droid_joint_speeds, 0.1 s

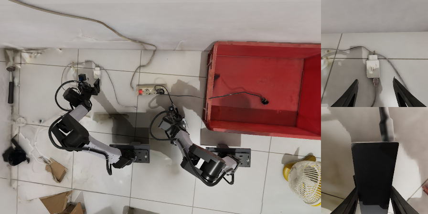R joints 60 122 50 -13 5 41, 168 10 61, 12 5 -99, 33 -94 0, 52. L joints 42 137 63 22 33 34, 413 507 81, 75 -6 -66, -7 -100 1, 62. Camera 349 -30 1201, -8 12 -99, 0 -99 -12

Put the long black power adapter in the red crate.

[-0.03, -0.83, 0.11, -0.76, -0.03, -0.07, 0.87, 0.00, 0.00, 0.00, 0.00, 0.00, 0.00, 0.33]
